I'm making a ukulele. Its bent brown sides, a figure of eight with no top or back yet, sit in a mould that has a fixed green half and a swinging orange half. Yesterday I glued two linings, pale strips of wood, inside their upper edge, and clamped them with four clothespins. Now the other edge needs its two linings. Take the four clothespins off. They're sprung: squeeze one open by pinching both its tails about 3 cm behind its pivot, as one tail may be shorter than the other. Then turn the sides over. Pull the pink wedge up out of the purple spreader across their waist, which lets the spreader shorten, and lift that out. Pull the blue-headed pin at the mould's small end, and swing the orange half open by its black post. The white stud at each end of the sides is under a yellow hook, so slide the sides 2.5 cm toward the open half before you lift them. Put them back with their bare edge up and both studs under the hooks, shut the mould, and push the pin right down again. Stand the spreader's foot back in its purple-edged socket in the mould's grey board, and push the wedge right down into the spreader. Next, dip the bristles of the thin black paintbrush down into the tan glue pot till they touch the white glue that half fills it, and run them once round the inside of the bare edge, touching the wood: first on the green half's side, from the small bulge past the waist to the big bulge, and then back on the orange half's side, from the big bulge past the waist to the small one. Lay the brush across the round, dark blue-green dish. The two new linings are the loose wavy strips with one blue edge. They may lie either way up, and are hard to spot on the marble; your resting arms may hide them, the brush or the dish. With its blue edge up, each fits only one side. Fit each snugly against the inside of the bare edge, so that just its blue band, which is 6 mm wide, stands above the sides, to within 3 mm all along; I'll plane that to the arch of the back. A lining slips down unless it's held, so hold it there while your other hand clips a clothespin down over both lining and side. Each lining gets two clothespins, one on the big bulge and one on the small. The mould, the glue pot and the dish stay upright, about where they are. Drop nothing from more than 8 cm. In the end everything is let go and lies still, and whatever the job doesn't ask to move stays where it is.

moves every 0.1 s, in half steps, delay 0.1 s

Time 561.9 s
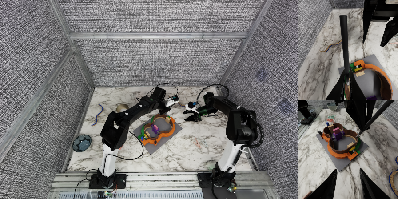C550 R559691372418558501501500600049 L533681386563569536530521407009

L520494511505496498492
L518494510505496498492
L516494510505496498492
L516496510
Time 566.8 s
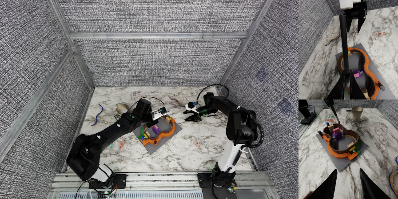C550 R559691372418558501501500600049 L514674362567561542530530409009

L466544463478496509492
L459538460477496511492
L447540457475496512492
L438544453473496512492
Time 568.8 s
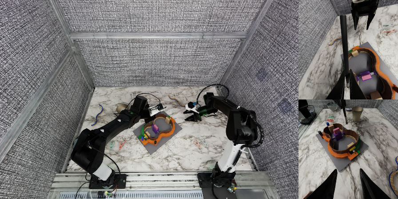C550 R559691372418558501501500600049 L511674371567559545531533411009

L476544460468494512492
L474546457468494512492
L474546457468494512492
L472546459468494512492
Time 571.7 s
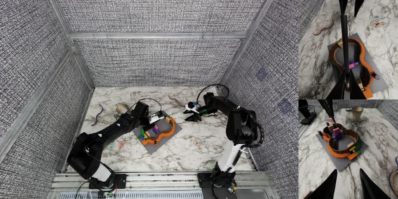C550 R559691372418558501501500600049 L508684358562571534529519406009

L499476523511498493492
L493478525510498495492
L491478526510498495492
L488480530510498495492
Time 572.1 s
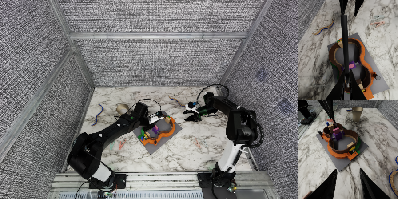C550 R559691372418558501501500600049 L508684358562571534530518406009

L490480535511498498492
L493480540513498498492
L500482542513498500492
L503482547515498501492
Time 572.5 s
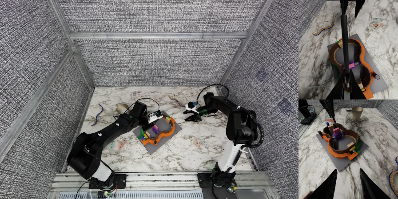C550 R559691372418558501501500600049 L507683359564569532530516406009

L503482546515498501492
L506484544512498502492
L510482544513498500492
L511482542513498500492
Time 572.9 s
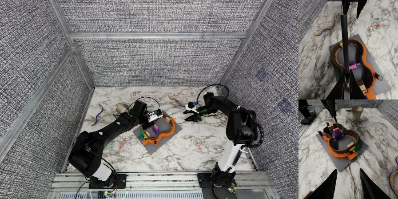C550 R559691372418558501501500600049 L508682362564569534530518406009

L507486534511498499492
L506486532511498499492
L506484532511498499492
L504484531511498499492
L505484529511498499492
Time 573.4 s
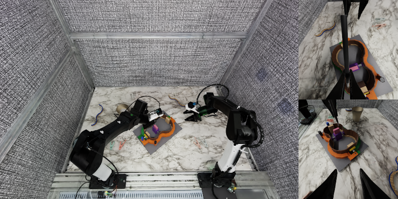C550 R559691372418558501501500600049 L508682363564569534530518406009

L504486527511498499492
L501488522508498501492
L500490517508498501492
L498492512506498500492
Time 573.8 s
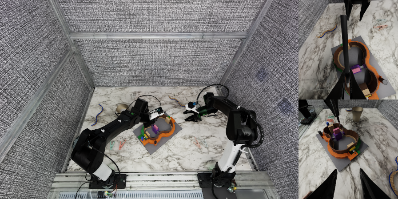C550 R559691372418558501501500600049 L509682364564569535530519406009

L498492512506498500492
L498492512506498500492
L498492512506498500492
L499492510506498500492
L499492510506498500492
L499492510506498500492
L499492510506498500492
L499494510
L499494510
L499494510
L499494510
L499494508
L498496506
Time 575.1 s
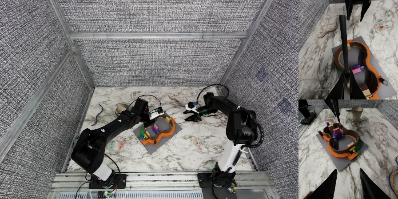C550 R559691372418558501501500600049 L509681365564568536530521407009

L499496504
hold
hold
hold
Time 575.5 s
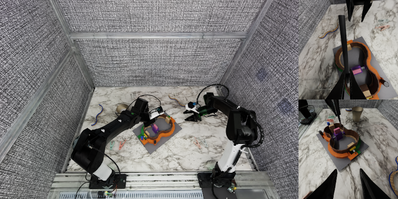C550 R559691372418558501501500600049 L509681365564568537531522407009

hold
L498496506
L499494510
L506492515
L515492518
L524498510
L529504502
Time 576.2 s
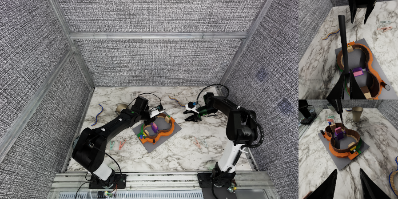C550 R559691372418558501501500600049 L510678369564566539532524408009

L534508495493502502492
L542508489492504499492
L548506491492504497492
L552506490491506495492
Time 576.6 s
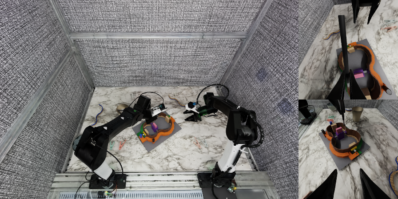C550 R559691372418558501501500600049 L512679370560568541533526409009

L554506495492508493492
L553506499492508491492
L549506504492508491492
L549508506492508491492
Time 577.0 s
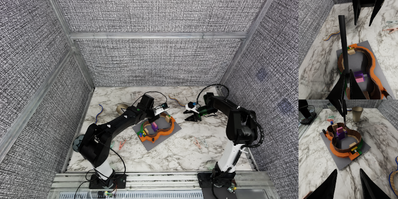C550 R559691372418558501501500600049 L515679373559569542533526409009

L545508509492510491492
L544508509492510491492
L538508511492510491492
L534508512492510491492
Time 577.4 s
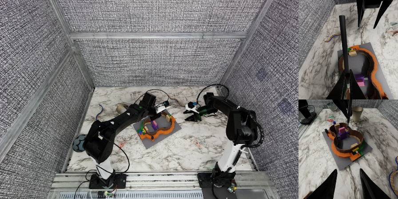C550 R559691372418558501501500600049 L518679377559569542533527410009

L532508513492510491492
L529508514492510491492
L531508515492512491492
L533508514492512493492
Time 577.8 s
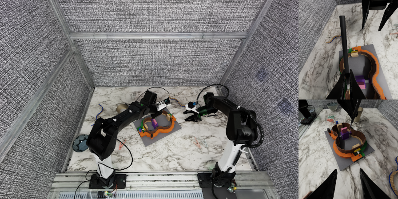C550 R559691372418558501501500600049 L519679381559568543534526410009

L536510512492512493492
L538510511492512493492
L539526492481512494492
L541548467469512498492
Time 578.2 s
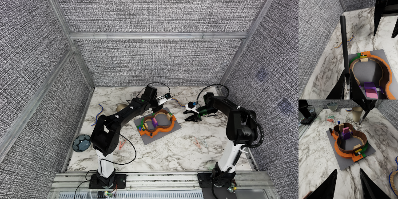C550 R559691372418558501501500600049 L521672392561561551535537414009

L545560456462512500492
L547562450462512500492
L548562447460512499492
L549564443458512500492
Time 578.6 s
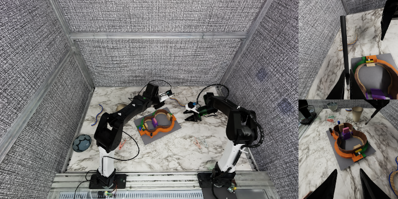C550 R559691372418558501501500600049 L523671397560559553536539415009

L556564437458514500492
L558568429456514500492
L556570424455512501492
L554572423453512501492
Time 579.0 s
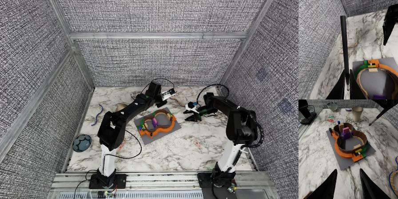C550 R559691372418558501501500600049 L529670398561558554535541416009

L554572423453510501492
L553574419453510501492
L551576414453508501492
L550576411451508500492
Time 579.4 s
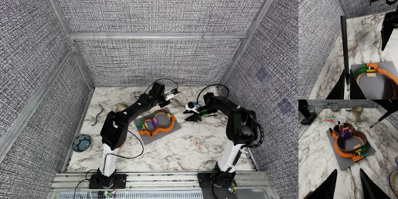C550 R559691372418558501501500600049 L533670397562558553535540415009

L533572410443498493492
L518568411438490485492
L512568415439490487492
L508564414436486482492
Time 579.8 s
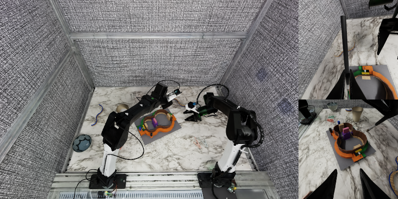C550 R559691372418558501501500600049 L535673395561560552543531415009

L510542415436482476492
L510536415434476471492
L512530415433474467492
L517532419434474465492
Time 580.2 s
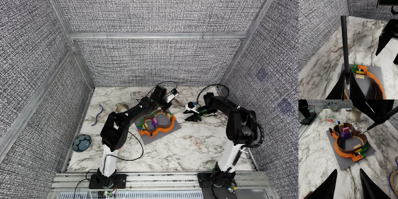C550 R559691372418558501501500600049 L533675393560560553557514419009

L521536420434474465492
L528540425433474467492
L534544427435476469492
L534542427441484474492
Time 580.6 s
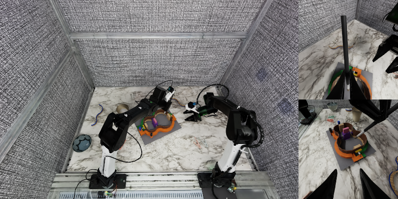C550 R559691372418558501501500600049 L533675393560557556571493430009

L529546428449494482492
L523550427455502491492
L519554426457506496492
L519554426461510497492
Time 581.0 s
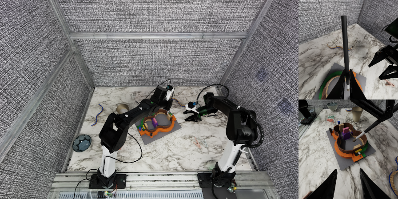C550 R559691372418558501501500600049 L534674393561556557575484436009

L520554424462512500492
L517550432464512500492
L511536444470510500492
L502524463478506501492
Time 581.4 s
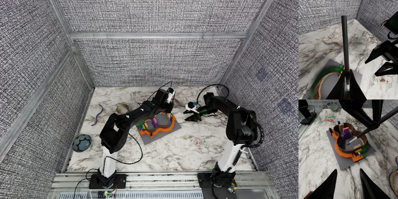C550 R559691372418558501501500600049 L537678387562560550573476436009

L496518475485504501492
L496508486491504501492
L498500493
L498494499
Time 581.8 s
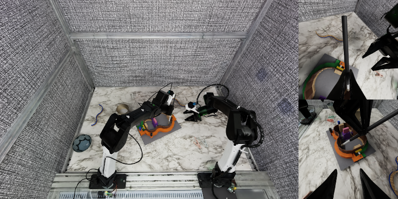C550 R559691372418558501501500600049 L537681383563564543572472437009

L499492504
L500492506
L501496504
L501498504
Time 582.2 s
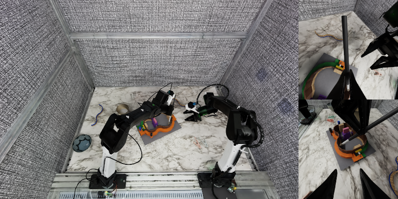C550 R559691372418558501501500600049 L537681383563564543572472437009

L501498504
L501498504
L501498503
L501498503
L501498503
R492510512501490492516 L491470497506504500492
R483520526503480484516 L478444490510510501492
R478526533505476480509 L474428485512512502492
R472536526504468476500 L455430472516522503492
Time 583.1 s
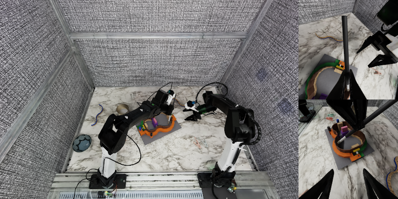C550 R558692378421561498496498600065 L536675382565562544570475433009

R472542520503464472500 L440446465519530506492
R480534514502470475500 L446476467514528507492
R482538511502466475500 L443496457514530509492
R480542508501462473500 L442506448518536508492
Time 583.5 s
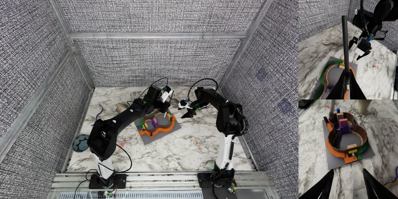C550 R554697383429570488481497598065 L527664379570557544562484423009

R485534507501470479500 L454512457512530508492
R481540500500466477500 L452500456520532505492
R482542496498460474500 L453494452525536502492
R487532502499468478500 L444508443527538503492
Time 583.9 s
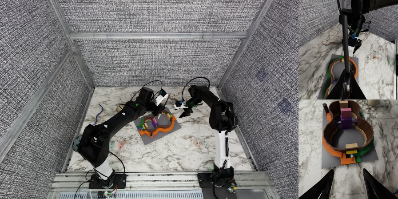C550 R550702387440577481465496594065 L518664372573556539550494414009

R495524490496478486500 L450504449529536502492
R505514472491488490500 L462502457528534499492
R507504479494494494500 L474508464524530498492
R505504487495496496500 L481512470518524498492
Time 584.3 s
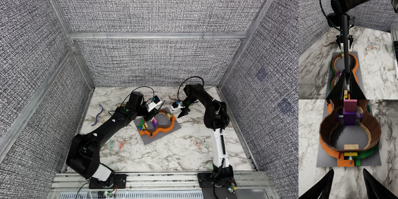C550 R548705387445580475457499590065 L510663365578551536538507408009

R503504491 L485516476513520498492
R503504492 L490512480511516498492
R501502496 L491510484510514497492
R501502498 L491510484507512498492
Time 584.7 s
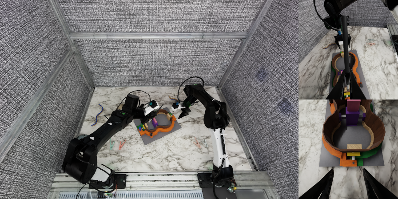C550 R549705386446580473456501590065 L507665362581548534531514406009

R498502499 L490512486505512498492
L489514483505510498492
L492514487503508497492
L496510488501506498492
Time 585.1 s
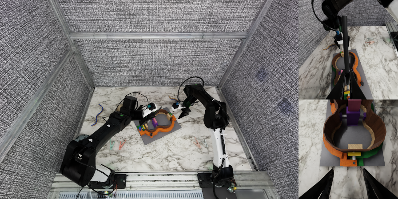C550 R549705386447580473456501590065 L506666360582547533527518406009

L500504494499506497492
L499506496496504499492
L499506496494504498492
L499508497494502498492
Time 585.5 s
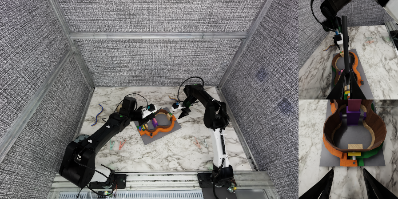C550 R549705386447580473456501590065 L506665360583546532526520405009

L501508496494502498492
L501508496
L501510498
L500510500
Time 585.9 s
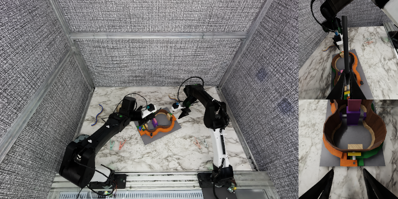C550 R549705386447580473456501590065 L506665360584545531525519405009

L500510500
L500510500
L499510502
L500508500
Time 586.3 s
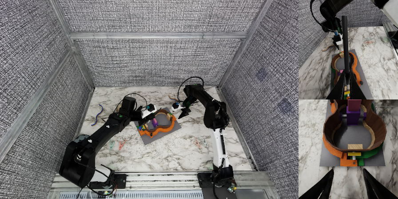C550 R549705386447580473456501590065 L506666360584546531525518405009

L500504500
hold
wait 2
R494512498498500506500
R487522495495500513500
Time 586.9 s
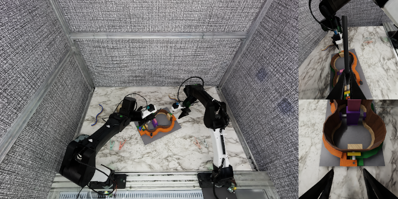C550 R549705386447580473456500590065 L506666360583546530525517405009

R482528492493500514500
R479528493495498515500
R479520495498498512500
R480514495501498511500
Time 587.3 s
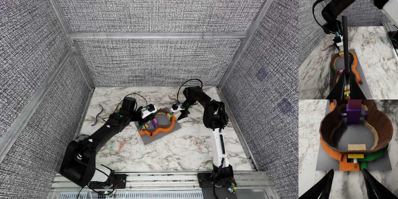C550 R547710385443577471456502590065 L506666360583546530525517405009

R486506497502500507500
R488502498500498506500
R489496501
R489494501
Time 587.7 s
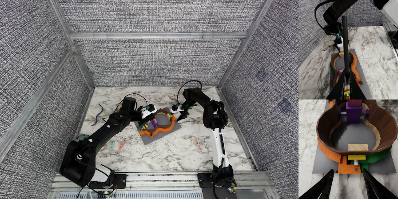C550 R547712384442576471457502590065 L506666360583546530525517405009

R489494501501498504460
R489494501501498504460
R492496499501498504460
R492496497499498502460
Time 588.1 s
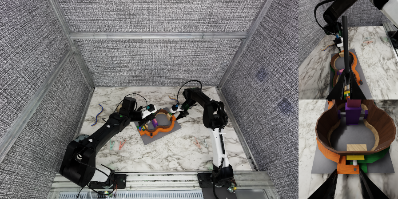C550 R547712385441576471456501590047 L506666360583546530525517405009

R492496497499500502460
R492496497501500503460
R493496489499498502490
R493496483
R494496475499496502490
R492496468
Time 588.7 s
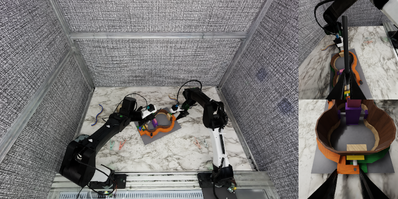C550 R547712385441576471457501590047 L505667360583546530525517405009

R492496461499492502490
R493498458499490502490
R492496455499488502490
R493498451500486500490
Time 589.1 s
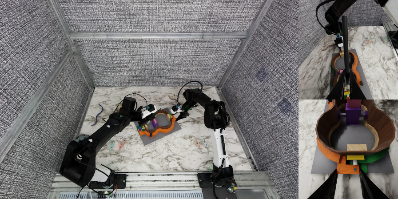C550 R547712383440575472458500591047 L505667360583546531525517405009

R492498449498484499490
R494498445499484497490
R492498442499482497490
R493498440499480497490
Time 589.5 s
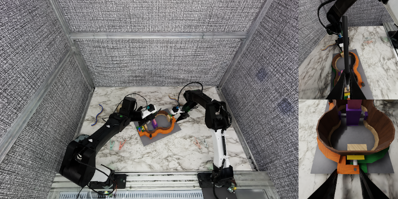C550 R546712380439574473459499591047 L505667360583546531525517405009

R494496445499480496490
R494496443499480496490
R495498439499478496490
R495498441499478496490
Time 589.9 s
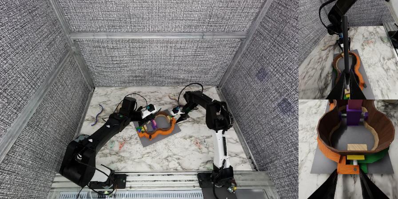C550 R546712378438574473458499591047 L505667360583546531525517405009

R495496446499478496490
R496496450499480496490
R497498453499480496490
R497496453499480496490
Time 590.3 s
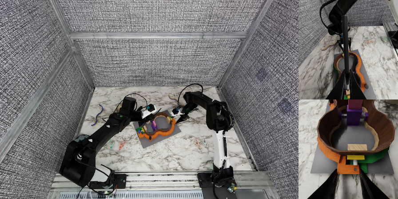C550 R546712377438574472458499591047 L505667360583546531525517405009

R497496454499480496490
R497496454499480496490
R497498454499480496490
R499496455499480496490
R497498454499480496490
R499496455499480496490
R499496455499480496490
R497496454499480496490
R499496455499480496490
R500500500500500500490
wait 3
R499498491500496500490
R501498485500492500490
R500498481500488500490
R501496477500486500490
R501496473500484500490
R502496471500482500490
R500496468500480500490
R502496465500478500490
R502494463500478500490
R504494459500476500490
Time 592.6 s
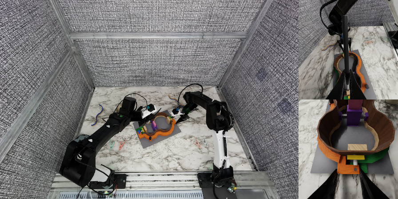C550 R546712377438573472458499591047 L506666360583546531526517405009

R502494456500474500490
R504494453500472500490
R504494453500472500490
R504494451500472500490
R506492451501472498490
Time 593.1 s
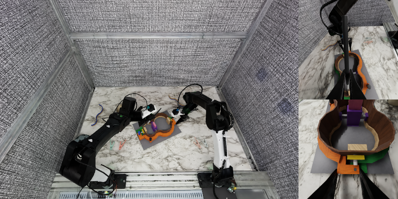C550 R545712376439573470455499589047 L506666360583546531526517405009

R506492451501472498490
R506492451501472498490
R507492449501472498490
R508492452501472498490
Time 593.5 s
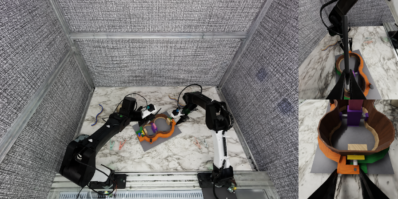C550 R545712375440573468453499588047 L506666360583546531526517405009

R509492455501474498490
R509492456501476498490
R508492458501476498490
R510492459501476498490
